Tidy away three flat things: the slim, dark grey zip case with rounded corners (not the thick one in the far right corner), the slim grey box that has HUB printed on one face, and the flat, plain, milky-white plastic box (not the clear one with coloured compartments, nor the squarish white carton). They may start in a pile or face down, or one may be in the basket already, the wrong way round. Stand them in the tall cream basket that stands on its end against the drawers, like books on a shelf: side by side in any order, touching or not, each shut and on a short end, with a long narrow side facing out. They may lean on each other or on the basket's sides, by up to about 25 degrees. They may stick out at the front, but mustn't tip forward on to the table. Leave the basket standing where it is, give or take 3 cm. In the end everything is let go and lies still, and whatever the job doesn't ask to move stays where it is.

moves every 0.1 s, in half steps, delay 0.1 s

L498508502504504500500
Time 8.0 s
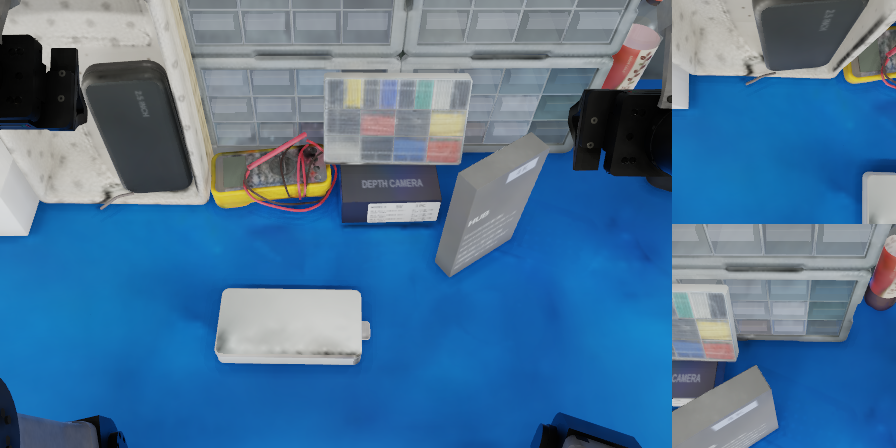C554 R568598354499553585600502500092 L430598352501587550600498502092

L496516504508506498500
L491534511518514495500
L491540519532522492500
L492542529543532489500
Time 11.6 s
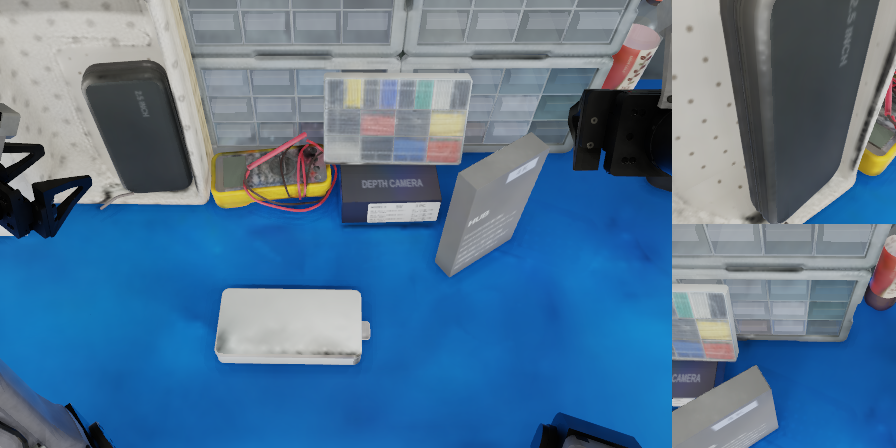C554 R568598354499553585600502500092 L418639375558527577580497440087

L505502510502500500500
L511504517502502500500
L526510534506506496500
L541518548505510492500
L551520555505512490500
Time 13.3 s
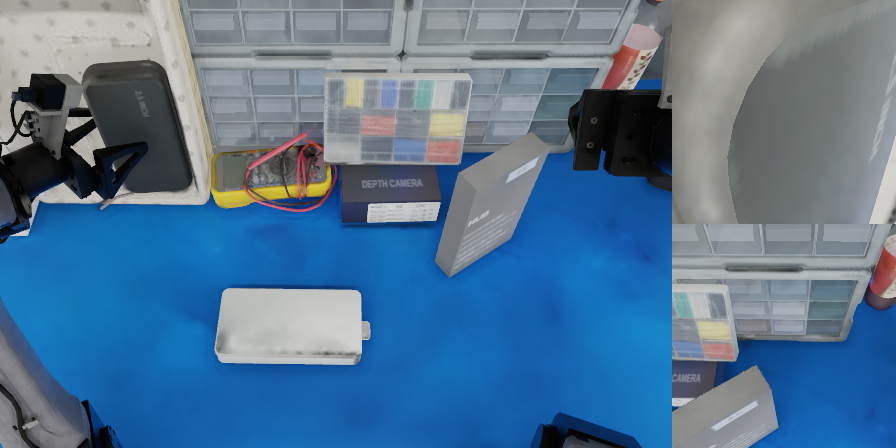C554 R568598354499553585600502500092 L432642393568516572573499432087

L506514508496492500494
L506514504494492500485
L508514502494494500488
L510514497494494500484
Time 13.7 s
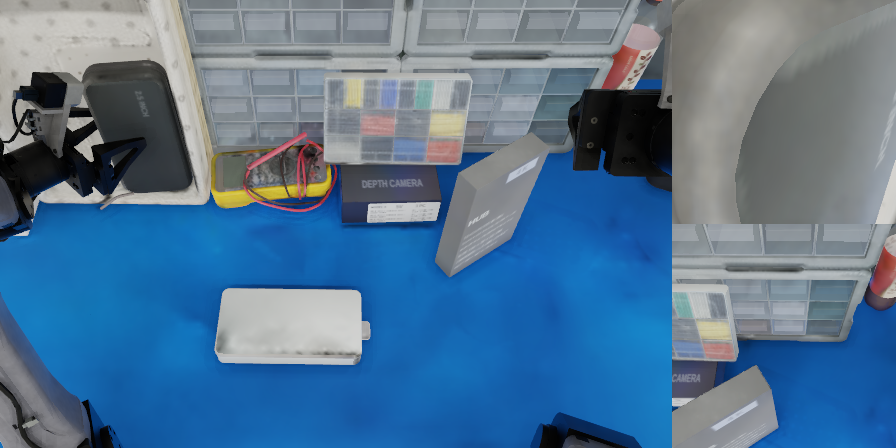C554 R568598354499553585600502500092 L432642394567515572573500432076

L512514495494494500489
L513514491494494500485
L517514489494494500490
L517510487494494500482
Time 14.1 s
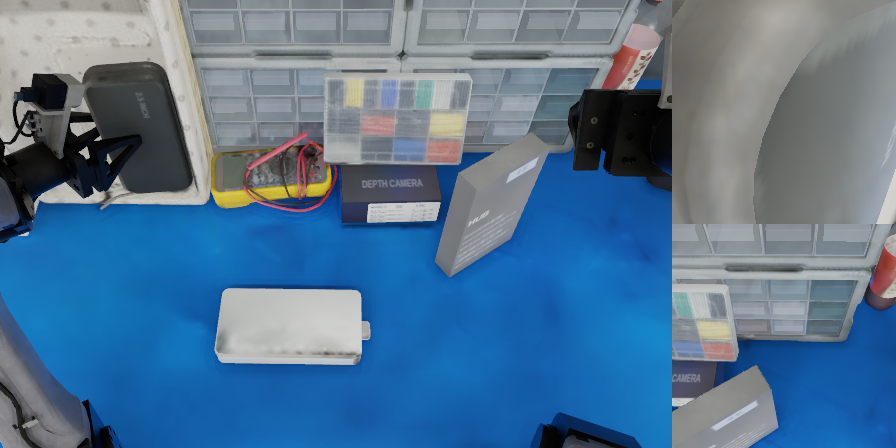C554 R568598354499553585600502500092 L432642393567515573574500432054

L519508487494496498487
L517508489494496498460
L514510495496494502460
L512512497496492502460
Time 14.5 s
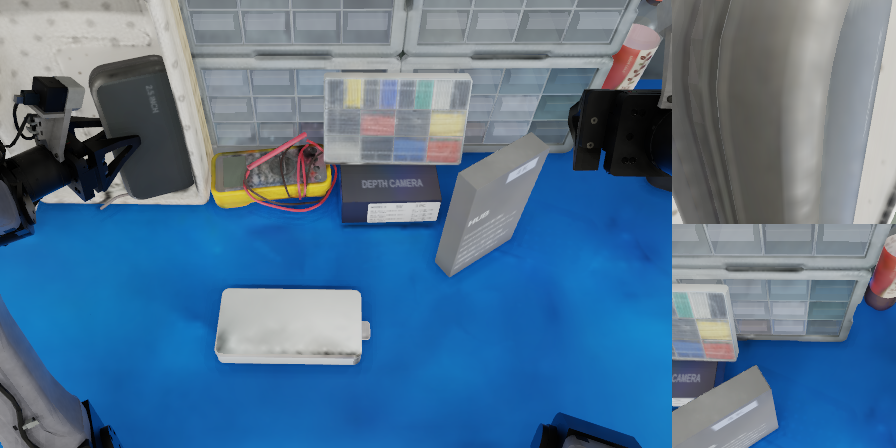C554 R568598354499553585600502500092 L433642392568515572573498432044

L512512497494492502460
L512512497494492502460
L510512499494494502490
L508512502494494500490
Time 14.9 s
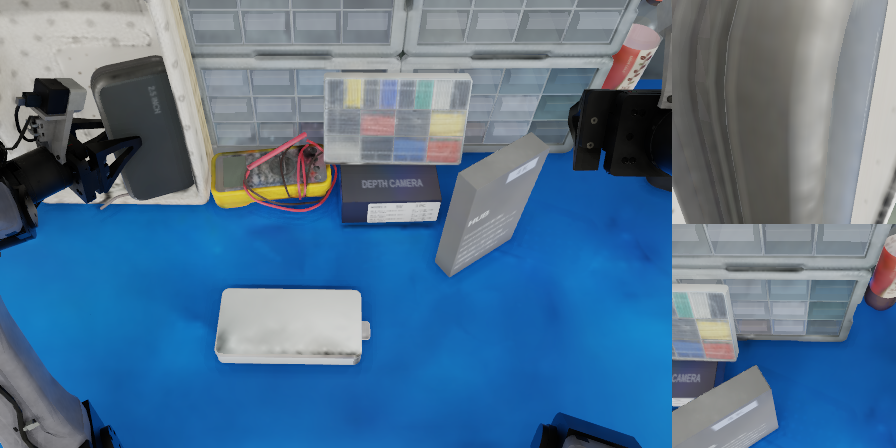C554 R568598354499553585600502500092 L433642391567515573574499433043

L508512502
L506512502
L506512504
L506512502
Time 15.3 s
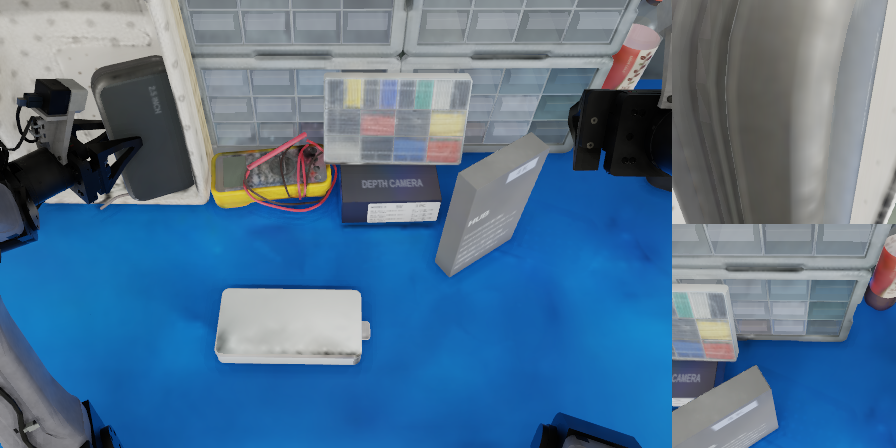C554 R568598354499553585600502500092 L433642391566515574575499434043

L506512502
L506512502
L506512502
L506512502
L506512502
L506512502
L506512502
L504508502496500500514
L504506502496500500509
L508510498492506498509
L509510489490514495500
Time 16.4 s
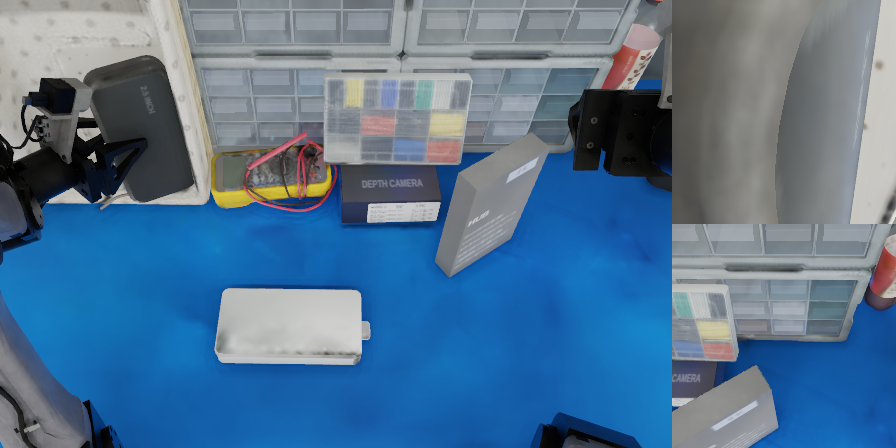C554 R568598354499553585600502500092 L434643392565517574575498434052

L503506492492520495500
L504498496494526496500
L506500496494528496500
L506502494496530494500
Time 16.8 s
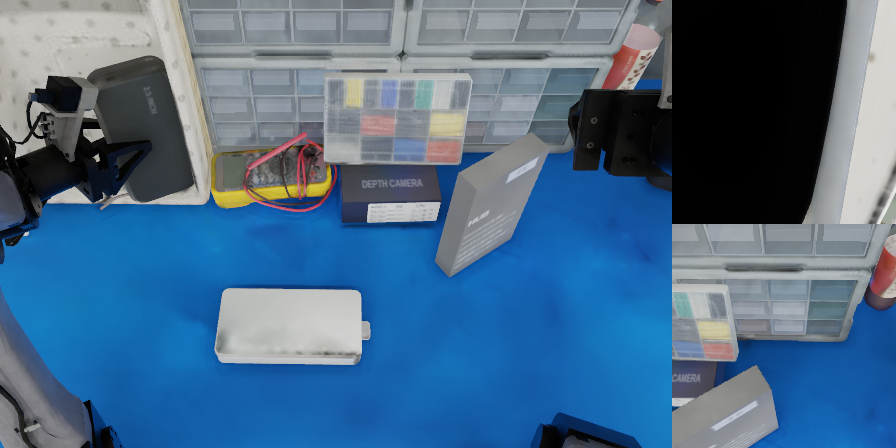C554 R568598354499553585600502500092 L436644392569520570572497430052

L505502492496528494500
L505502492496528494500
L505504490496524492500
L507504488495524490500
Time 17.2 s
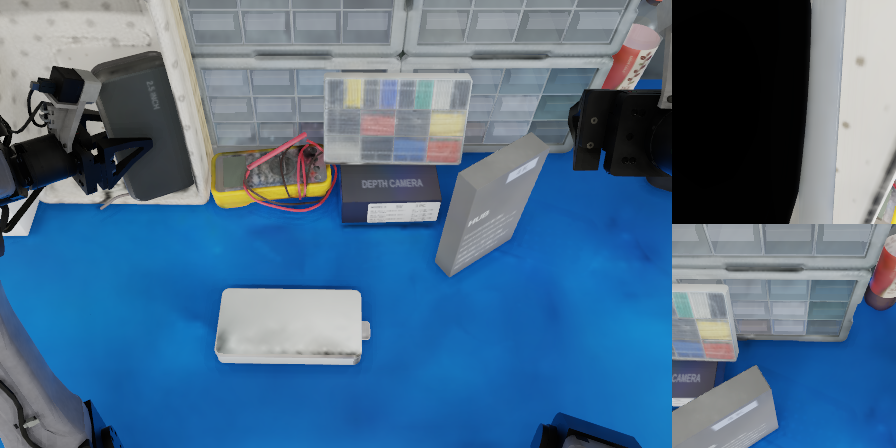C554 R568598354499553585600502500092 L436643393575522562564498423052

L505504488497522490500
L503502492498520492500
L502502496497518490500
L500500500500500500500
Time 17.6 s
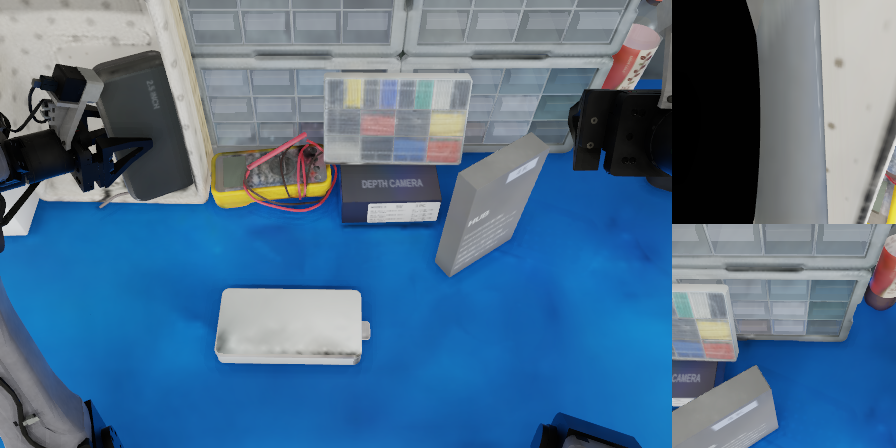C554 R568598354499553585600502500092 L437643393578523558559503420052

L500500500
L503510490
L503508490
L503508490494500496500
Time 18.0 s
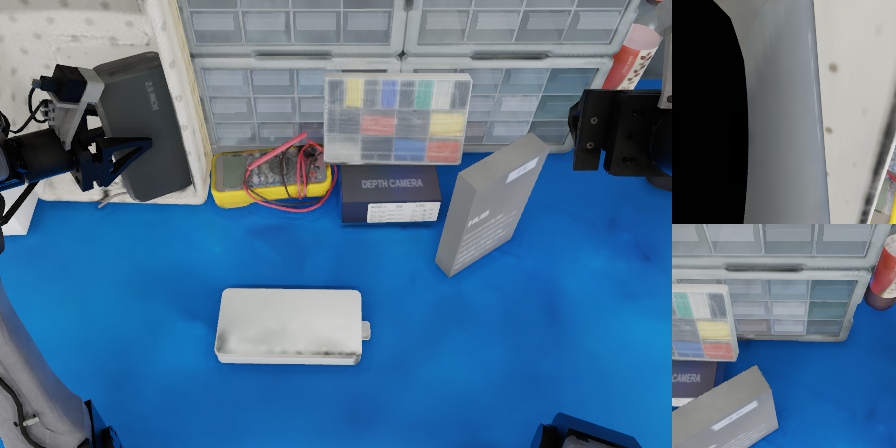C554 R568598354499553585600502500092 L437642393578523559559506420052

L502508494494500496500
L502508494494500496500
L502508494494500496500
L502508494487498491493
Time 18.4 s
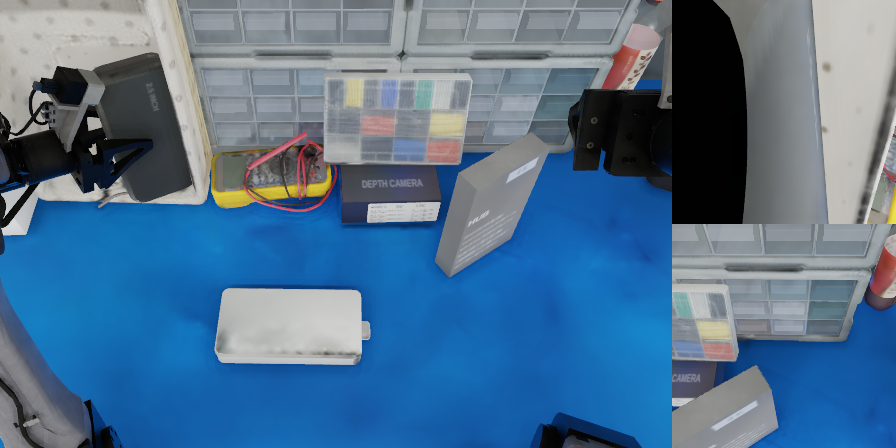C554 R568598354499553585600502500092 L437642392578522559559506420052

L502508492481494485493
L502508492481494485487
L502506492485496487490
L500506494487498489495
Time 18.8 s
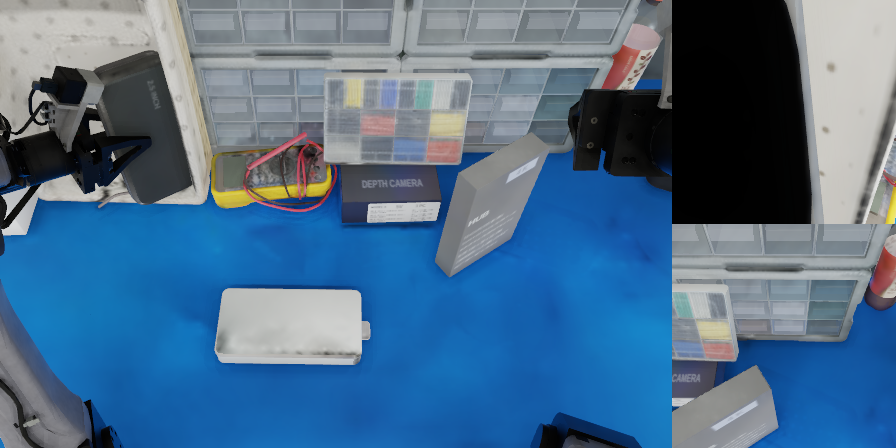C554 R568598354499553585600502500092 L437642392577522559560502420040

L500506496490498493500
L500506494490498493500
L500506496492498495500
L498504496494498494463
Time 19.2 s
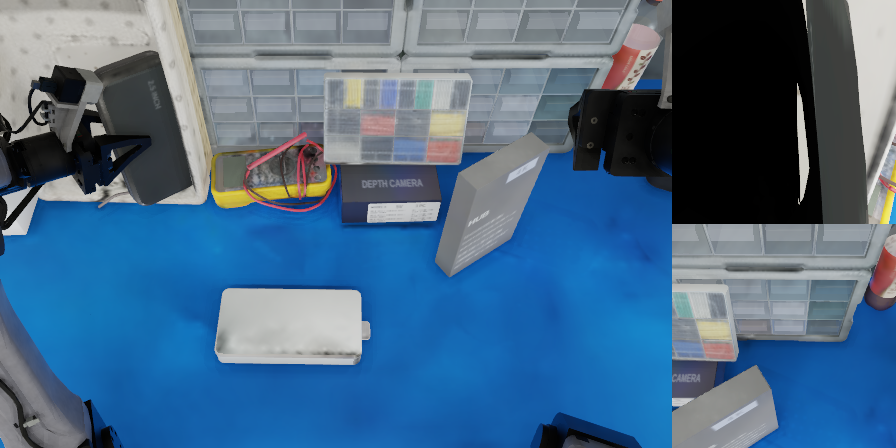C554 R568598354499553585600502500092 L437643392578522559561499421037

L498504496494498496463
L498504498498498500467
L498504498500500500467
L496504498500500500467
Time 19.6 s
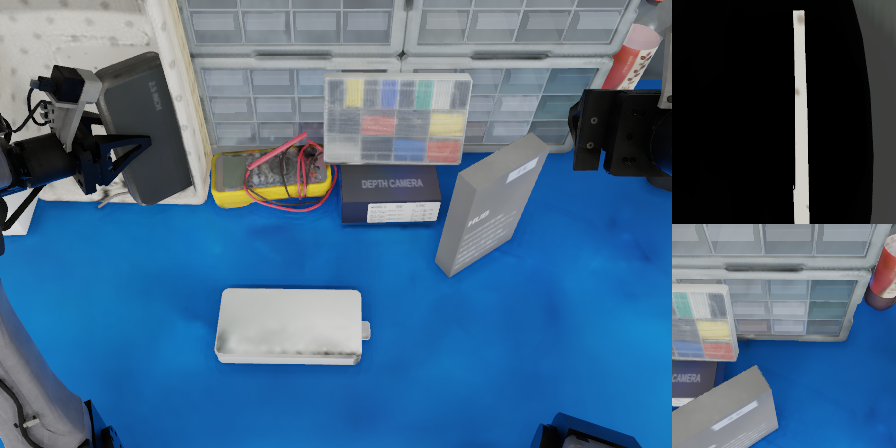C554 R568598354499553585600502500092 L438643392578522559561496421034

L498502498
L498502498
L498502498
L496502500
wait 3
L498500496
L498498494
L496490492502496502490
L491484491506494504490
L489482489508488502490
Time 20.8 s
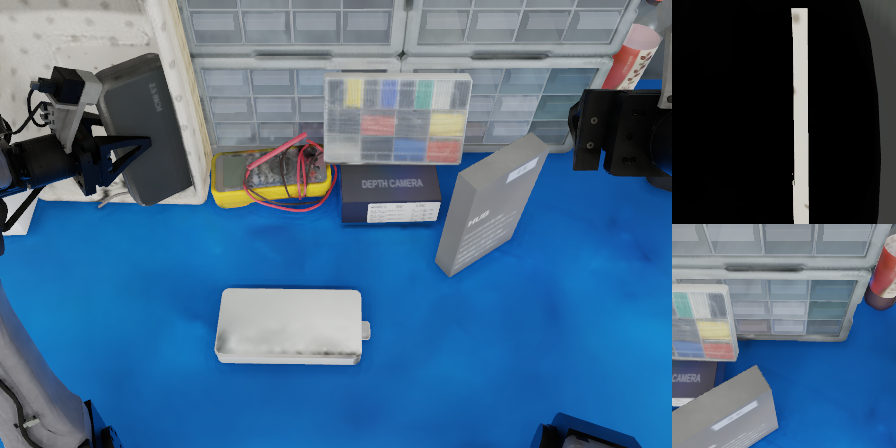C554 R568598354499553585600502500092 L438643391578521559561497420034

L487480491510482501490
L486480493510476497490
L484478497510472495490
L480478499510466493490
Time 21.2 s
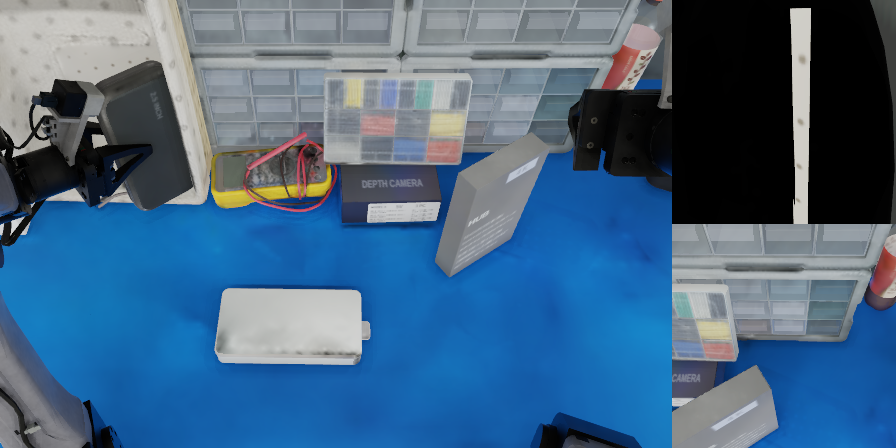C554 R568598354499553585600502500092 L438643388574520564565502424033

L478478501508462494490
L478478503506454496490
L478480505506448498490
L478480507506444500490
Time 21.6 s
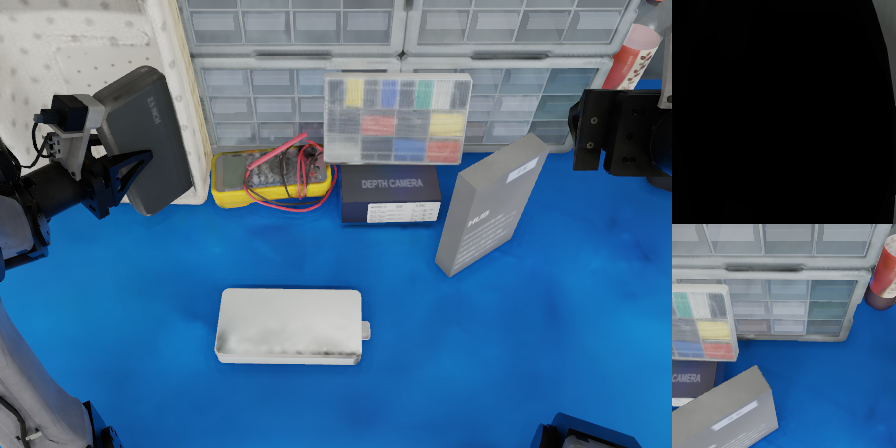C554 R568598354499553585600502500092 L438643386564517575575503434033

L476480507506440502490
L476480507506438506490
L472482506508436507490
L472486506507434512490
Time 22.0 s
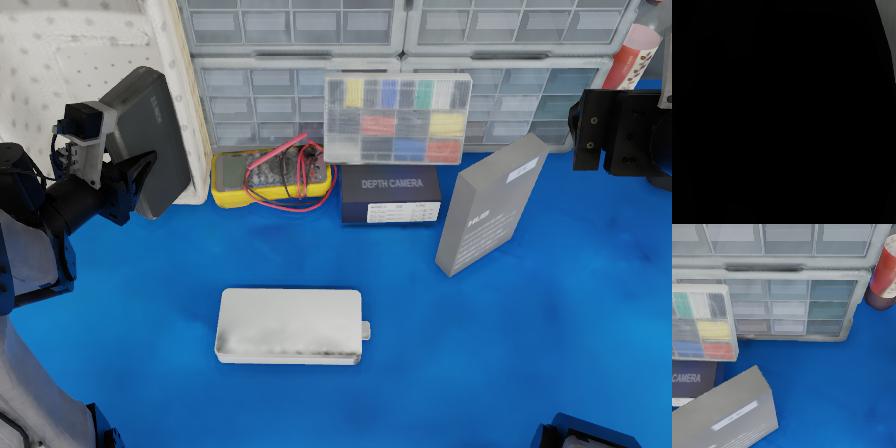C554 R568598354499553585600502500092 L439643385545518588588505454033

L468488508507434514490
L467488510507432516490
L461488512507430518490
L459488513507434518490
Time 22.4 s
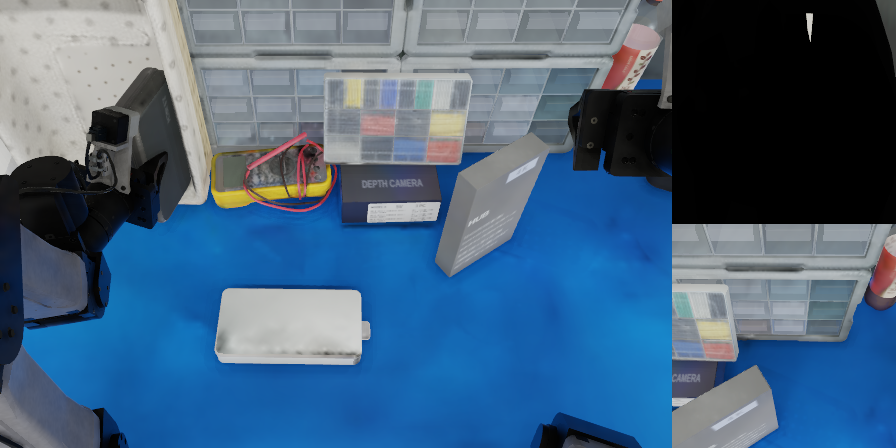C554 R568598354499553585600502500092 L442643384525519595596509473033

L459488513507438520490
L456490509505448520490
L460492506505458520490
L466492504503466518490
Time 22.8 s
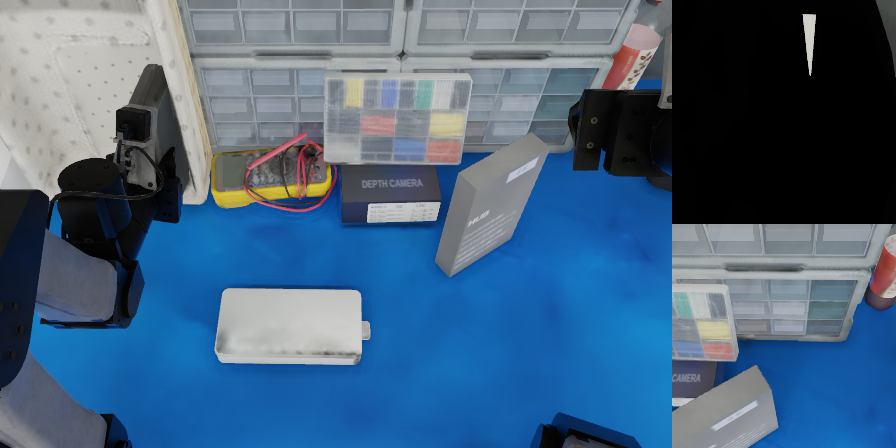C554 R568598354499553585600502500092 L444643385506519598599513491033

L466492504503472516490
L464492504503476516490
L466492504503480514490
L466492504503482514490
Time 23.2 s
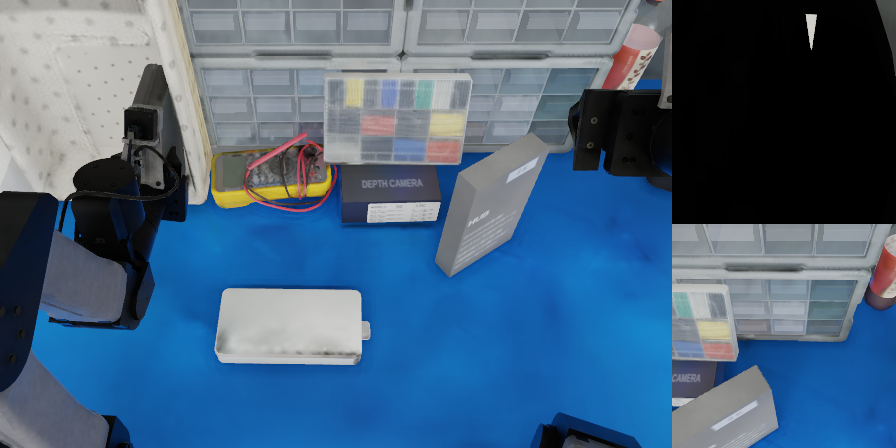C554 R568598354499553585600502500092 L444643385500519598599515497033

L466492504503482512490
L466492504503484512490
L466492504503484512490
L468492504503484510490
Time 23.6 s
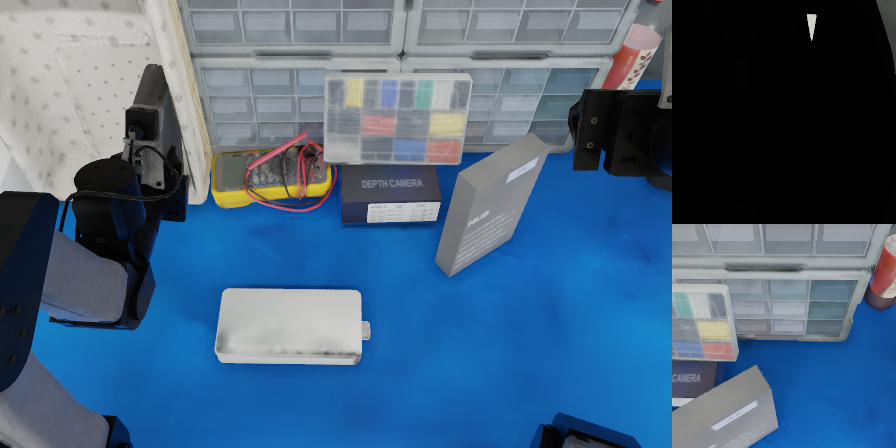C554 R568598354499553585600502500092 L443643385499519598599517498033

L472492504502486508490
L476492503504488504490
L484492503504492500490
L490492505
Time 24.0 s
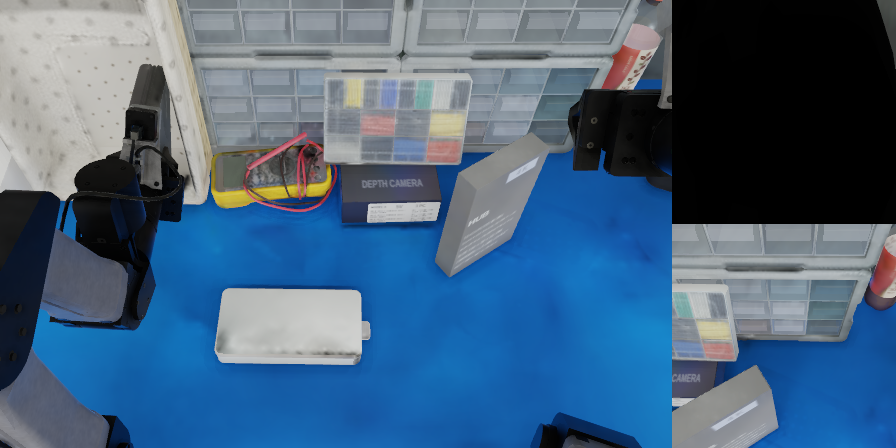C554 R568598354499553585600502500092 L441643385493518598598521503033

L492492502
L498492504
L502492504
L506492504504504496490
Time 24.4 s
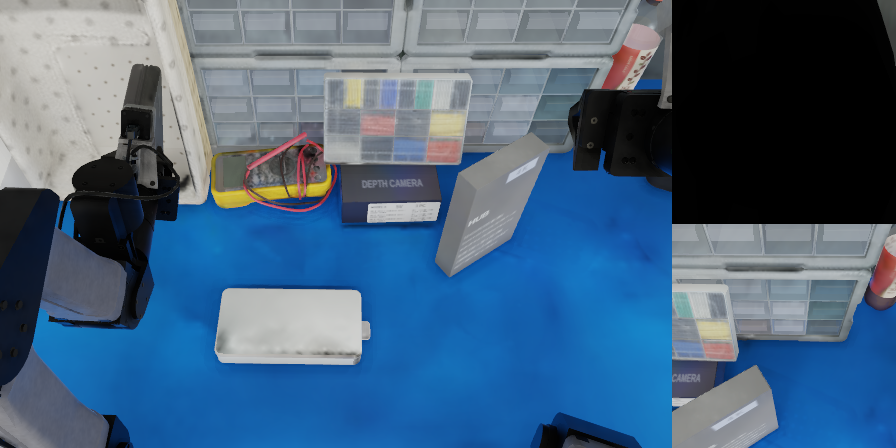C554 R568598354499553585600502500092 L439643385490518598597523506033

L508492502504504496490
L508492502504504496490
L510492501504504496490
L508492502
L510492501
L512488505504504498490
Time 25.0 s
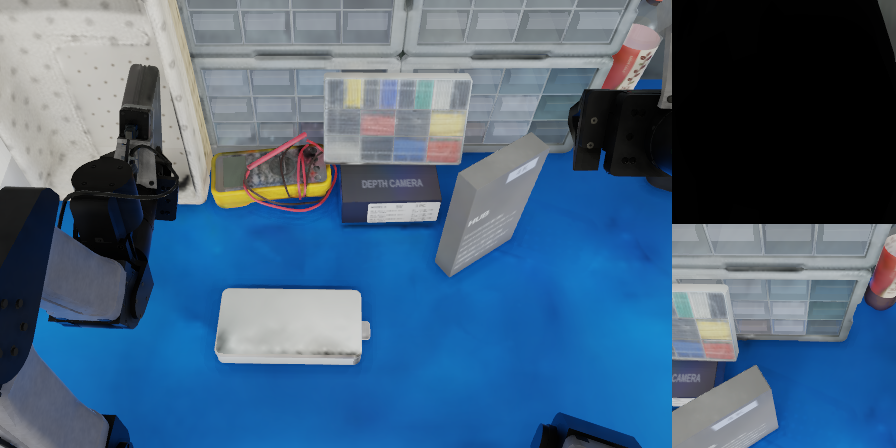C554 R568598354499553585600502500092 L438643385490518598597522506033

L514484507506504500490
L519482515508506500490
L525480522508506502490
L530484526508506502490
L534488526508506502490
L533494522508508502490
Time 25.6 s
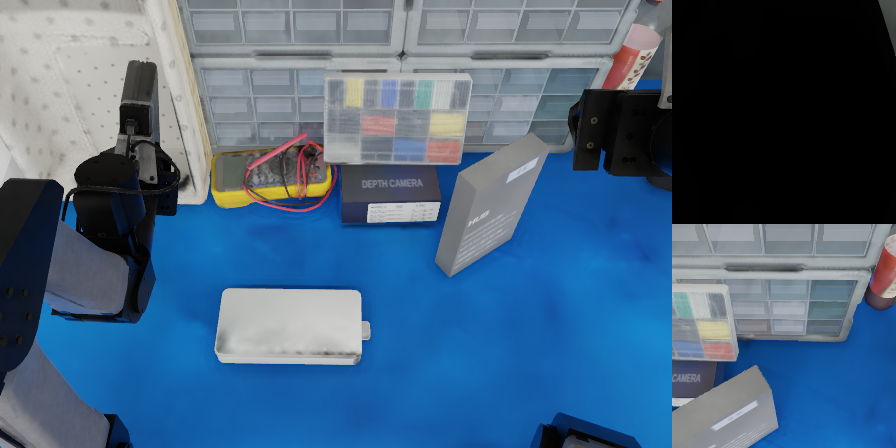C554 R568598354499553585600502500092 L438643387487517598597522509033

L533498520506512502490
L531498516504512500490
L531500518502514500490
L533500522502514500490
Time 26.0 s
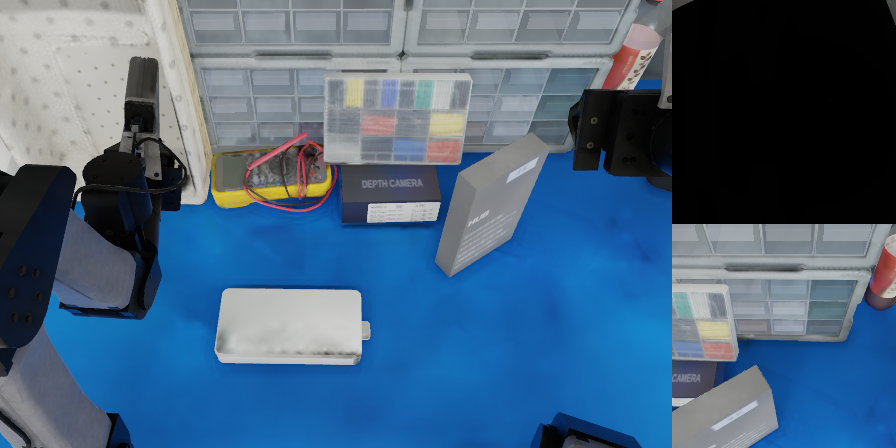C554 R568598354499553585600502500092 L438643389485515598597523511033

L533498520502514500490
L535500518502516500490
L535500516500516500490
L537500516500516500490
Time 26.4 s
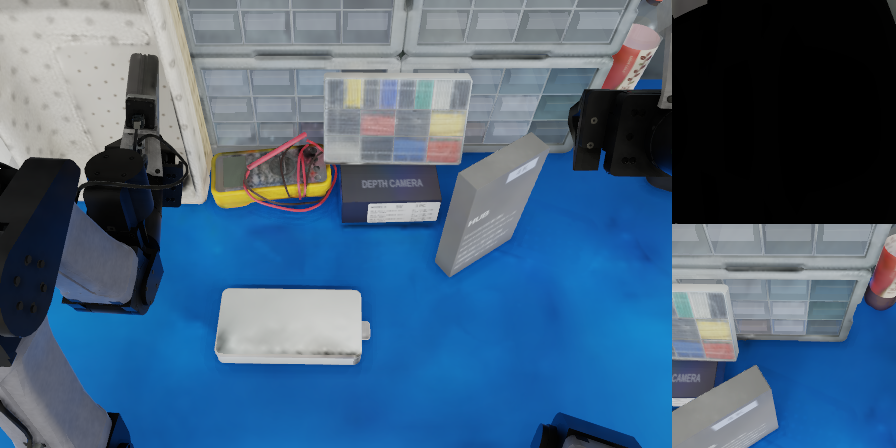C554 R568598354499553585600502500092 L438643391485515598597523512033

L537500514500516500490
L537500514500516500490
L537500512500516500490
L537500512500516500490
L537500512500516500490
L537500512500516500490
L537500512500516500490
L537500512500516500490
L537500512500516500490
L537500512500516500490
L535500512500516500490
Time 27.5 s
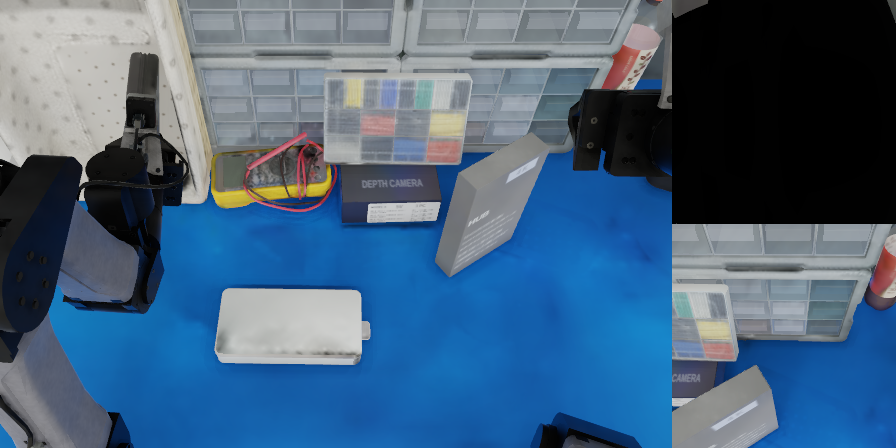C554 R568598354499553585600502500092 L438643391485514598597523512033

L535500512500516500490
L535496508500516500490
L532490504500516500490
L530484498500516500490
L528478494500516500490
L530474492500516500490
L532474492500516500490
L532474494502516500490
L534476496504516498490
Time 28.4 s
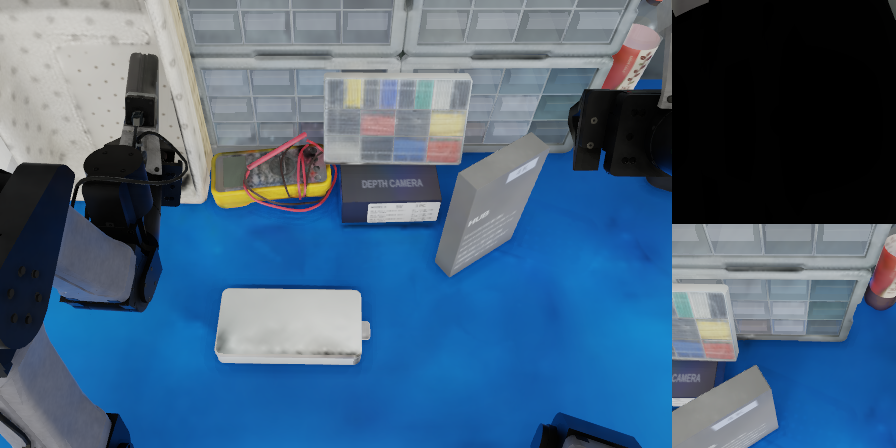C554 R568598354499553585600502500092 L437643390485517597597523511033

L534476498506516498490
L534476500506516498490
L532476500506516498490
L532474500506516498490
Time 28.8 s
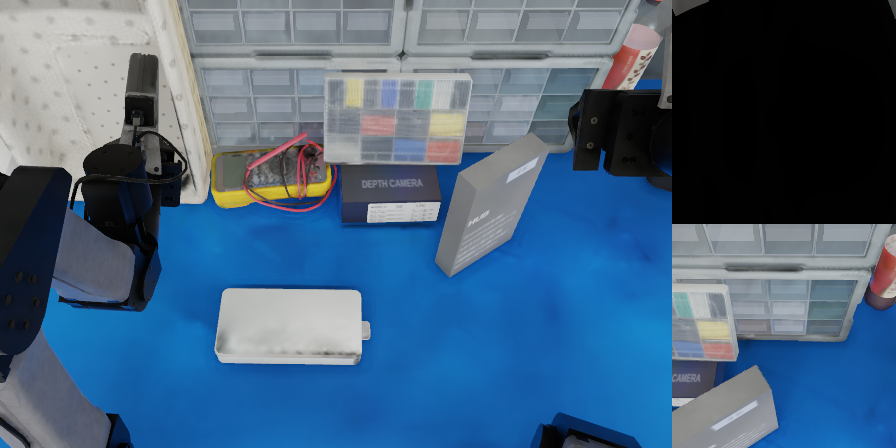C554 R568598354499553585600502500092 L437643390485518597597524511033

L530476500508514500490
L526476500508514500490
L524478503510512497490
L522478501510512497490
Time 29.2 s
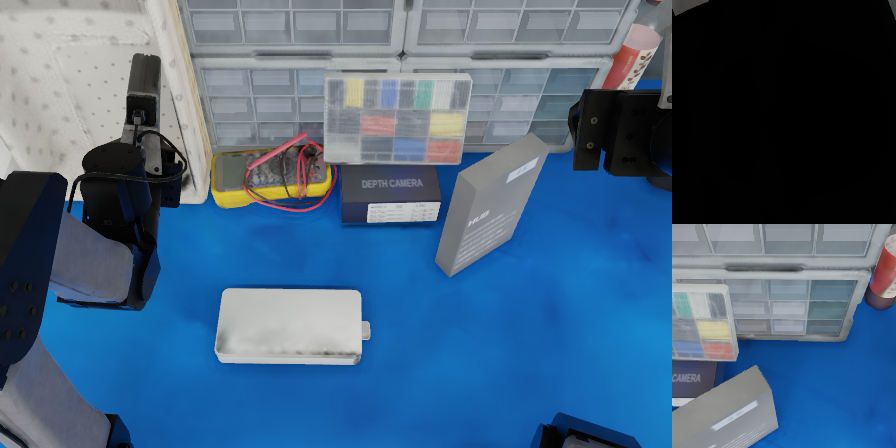C554 R568598354499553585600502500092 L438643390486519597597524509033

L516478501510508497490
L512478501510504497490
L506478502510502497490
L500478504510500497490
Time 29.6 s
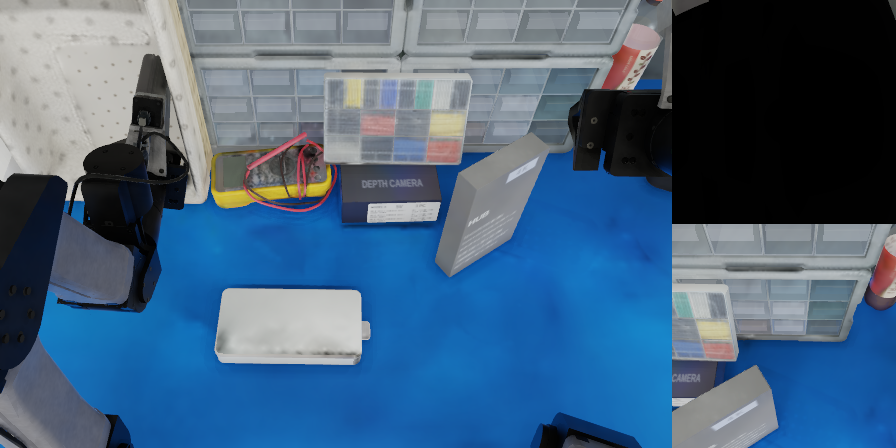C554 R568598354499553585600502500092 L441643390491519598597524504033

L494480502510496497490
L494480502508496498490
L492480504508496500490
L492484504506496500490
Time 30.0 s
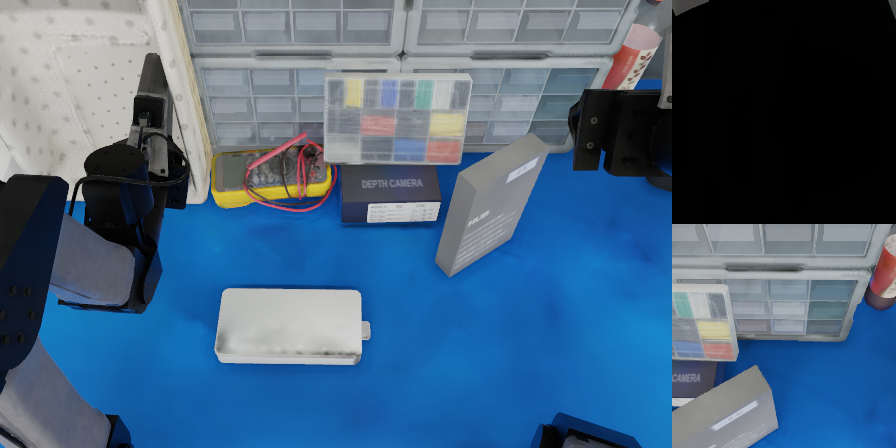C554 R568598354499553585600502500092 L442642389492518598597523504033

L494486502506496500490
L492490502
L492494502
L494498502
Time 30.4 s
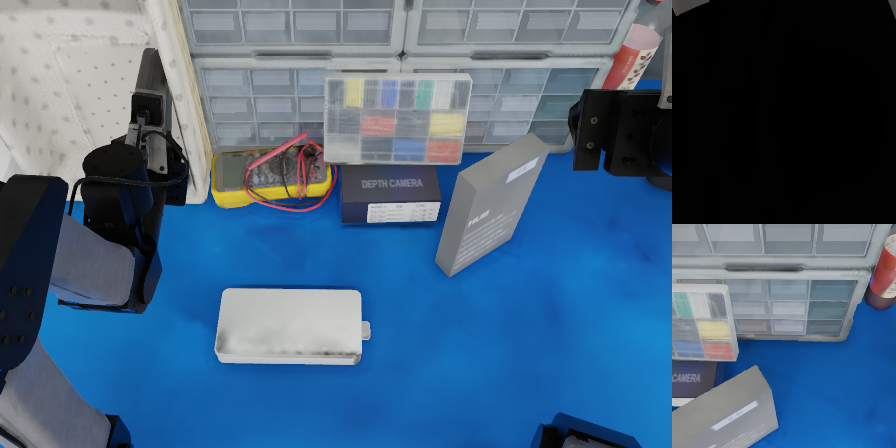C554 R568598354499553585600502500092 L442640390492515599597523504033

L496500502
L496500502
L496500500
L496500502
hold
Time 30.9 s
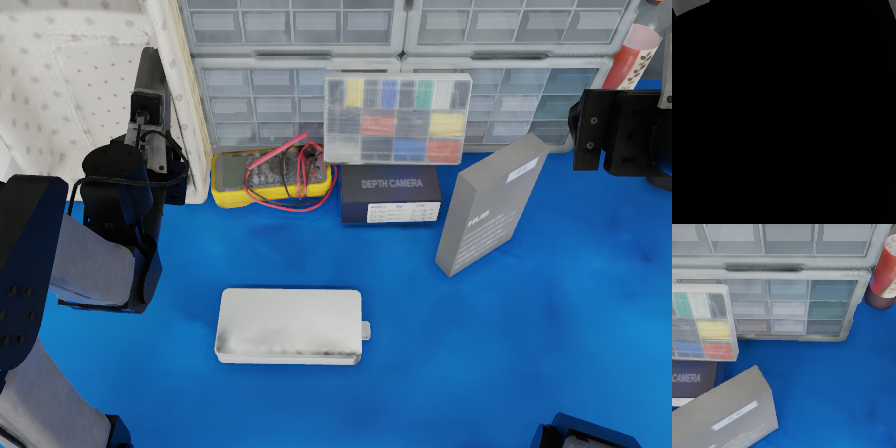C554 R568598354499553585600502500092 L441640390492515599597523505033

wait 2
L498504502496500502490
L498508504
L498516506494500502490
L498520506494500504490
L498524506494500504490
L498530508494500504490
L499534510494500504490
L499530510
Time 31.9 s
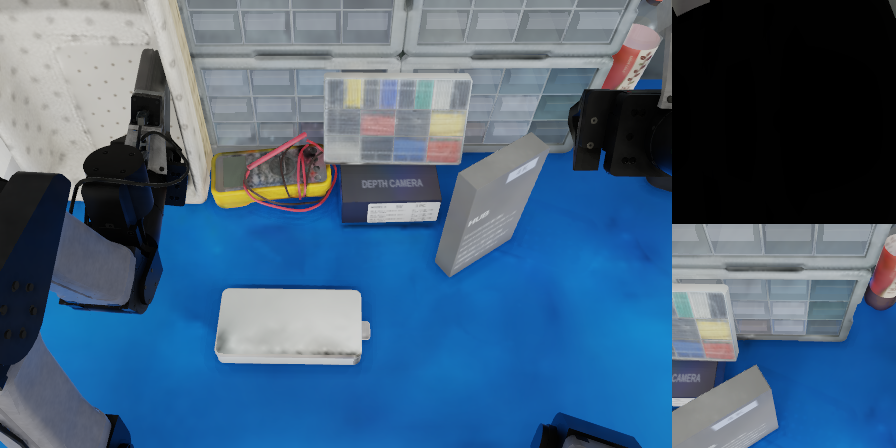C554 R568598354499553585600502500092 L441642390491515598597523505033

L499520512
L499514514
L499514512
L499514510
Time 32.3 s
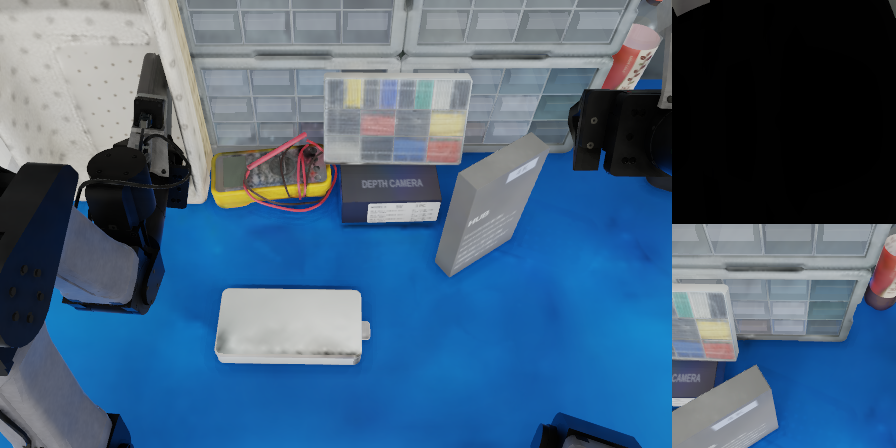C554 R568598354499553585600502500092 L441643391491516598597523505033

L498514508
L498514508
L498514508
L498514506
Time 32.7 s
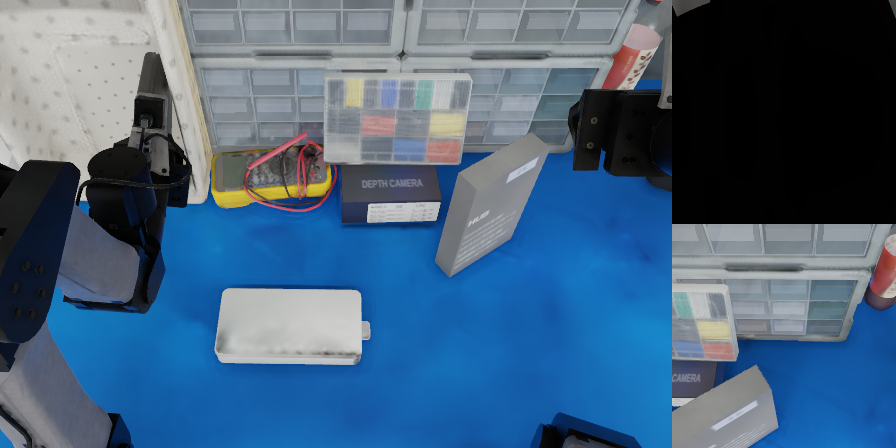C554 R568598354499553585600502500092 L441643391491515598597523505033

L498514504
L500514502
L500514502
L500514500
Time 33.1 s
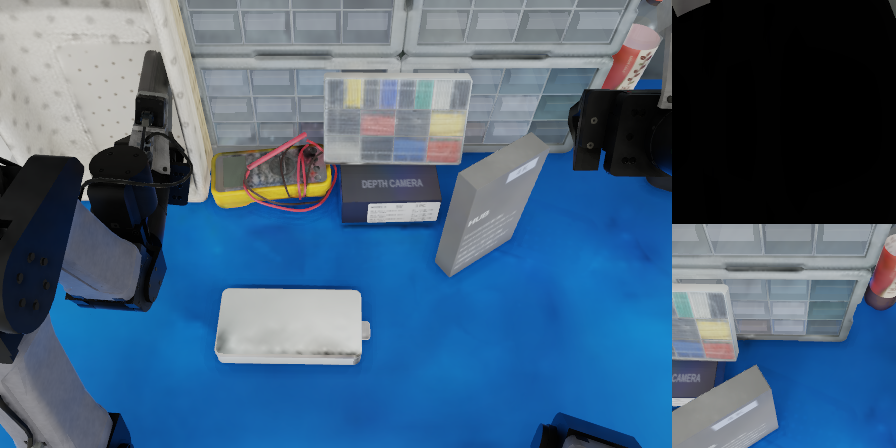C554 R568598354499553585600502500092 L441643392491514599597523506033

L500514498
L500514498
L500514498
L500512498
L500512498
L500512498
L500510498
L500508498
L498508498496500498514
L498508498
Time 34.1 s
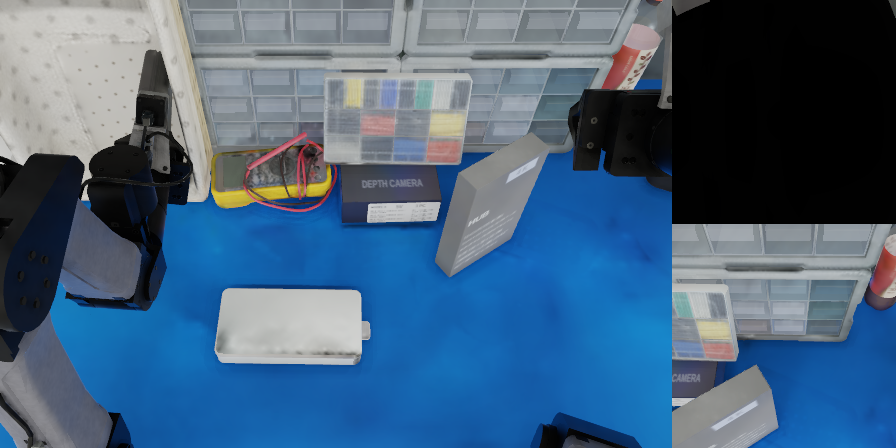C554 R568598354499553585600502500092 L441643392491514599597524506033

L494506498496500498512
L494514492494500498500
L497520488492500497508
L499520488492500497509
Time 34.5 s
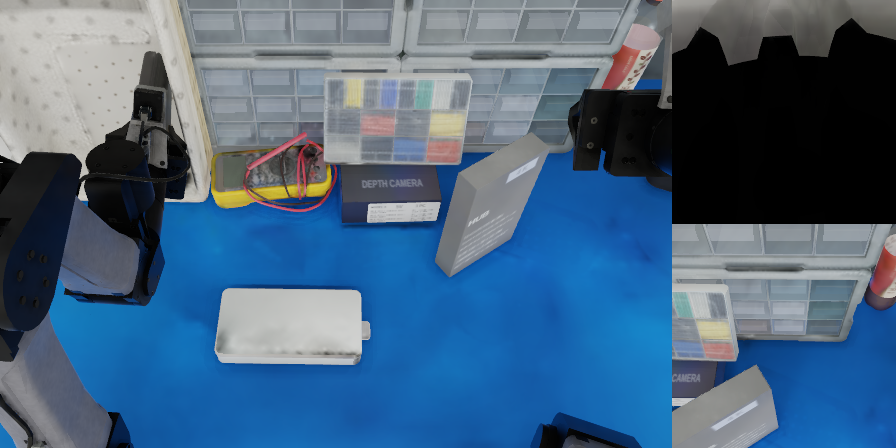C554 R568598354499553585600502500092 L440641393490513599596526507047

L501520484492500497505
L501520480492500495500
L502520470492500495500
L504520460492500495500
L505520446492500495500
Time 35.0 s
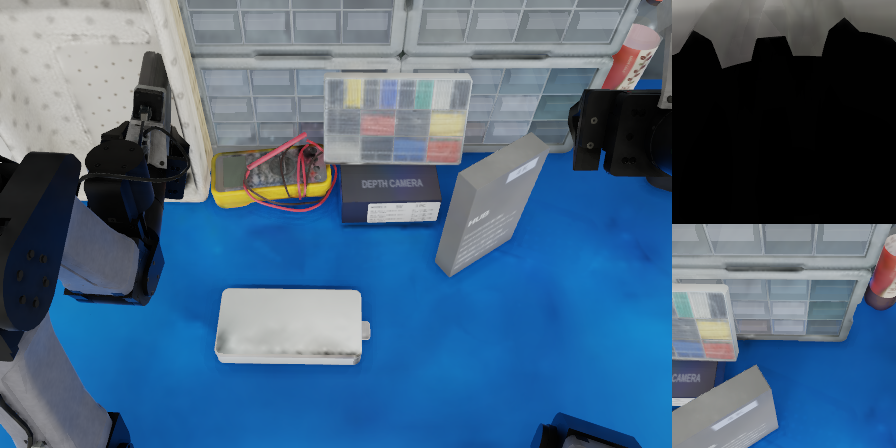C554 R568598354499553585600502500092 L440642393490513599596526507054

L506520436492500495500
L508516431492500495500
L508514431492502495500
L508510433490502495500
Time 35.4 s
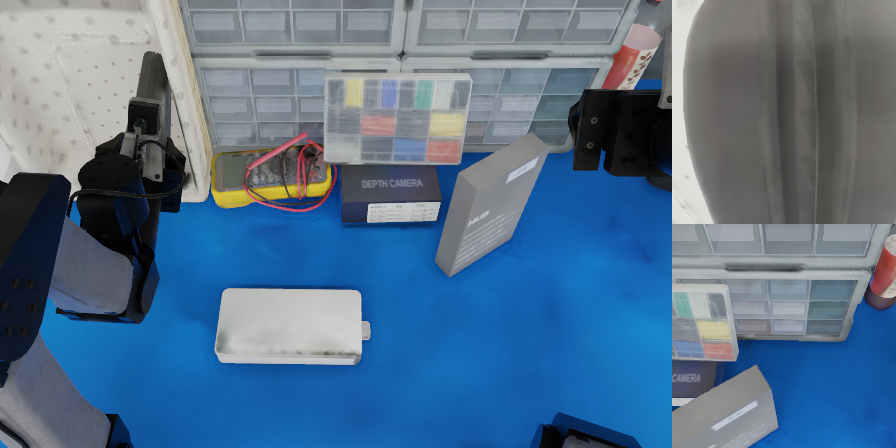C554 R568598354499553585600502500092 L439641387489513599596526507054

L508512435486502495500
L509518443482502495500
L509522443478500493500
L506528441472500494500
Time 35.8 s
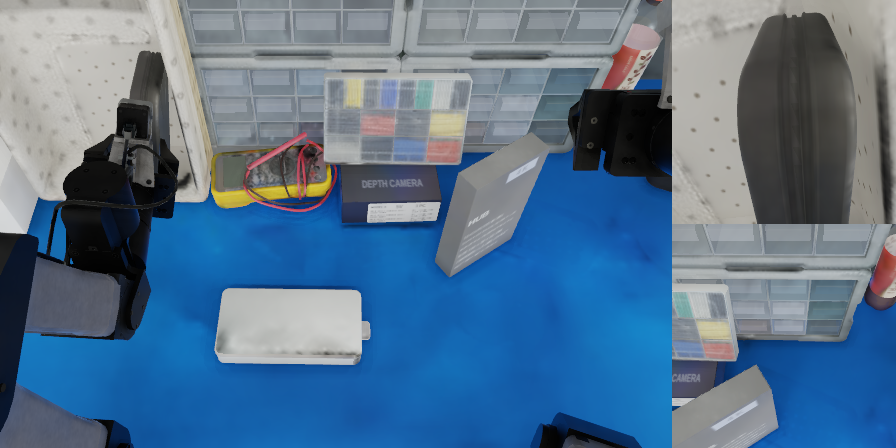C554 R568598354499553585600502500092 L439635381490511599596526507054

L505538444472500494500
L503546450472500494500
L504560462472500494500
L506562470476500493500
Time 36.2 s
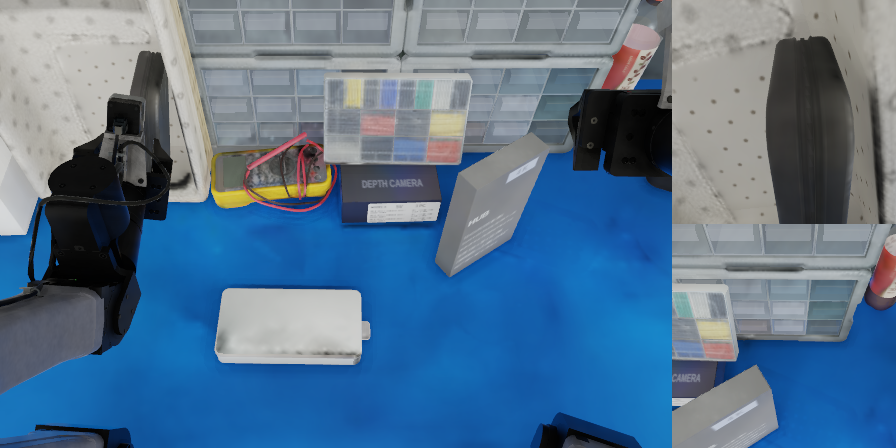C554 R568598354499553585600502500092 L439631377490515598596526506054

L507552476482500493500
L507542478486500493500
L507538478488500493500
L507534480490500493500
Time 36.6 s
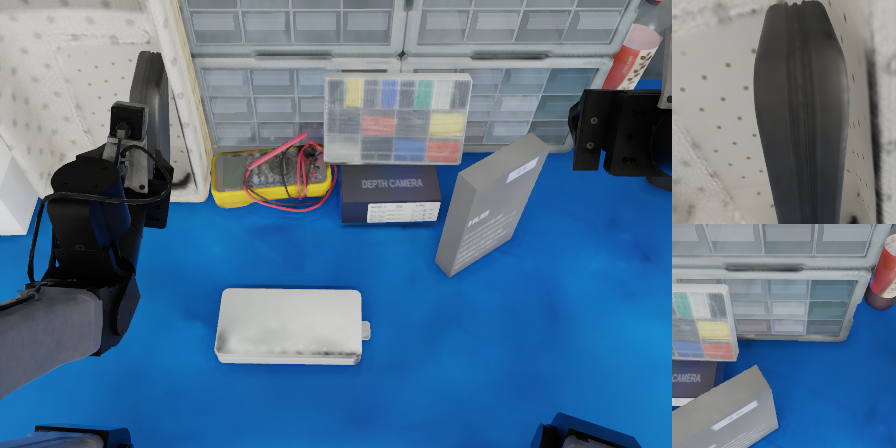C554 R568598354499553585600502500092 L439634376490520597596527505054

L505530480492500493500
L503522486494500494500
L502512492
hold
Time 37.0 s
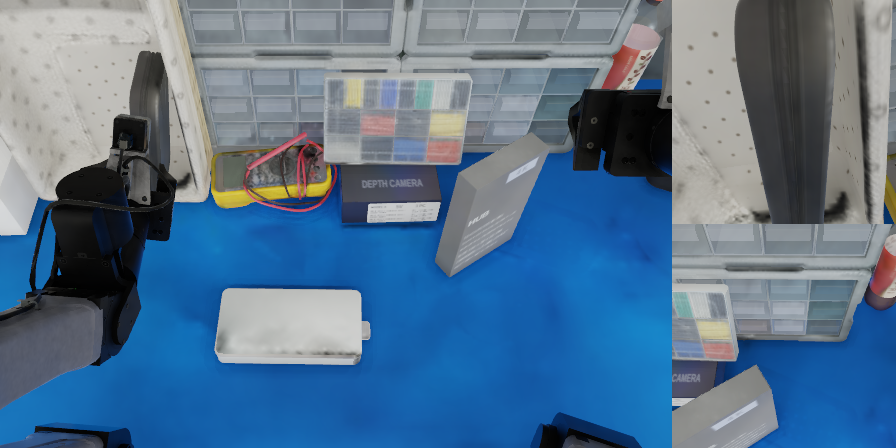C554 R568598354499553585600502500092 L440638374490525596597524504054

hold
hold
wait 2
L500494496498500500500
L502492494496500500500
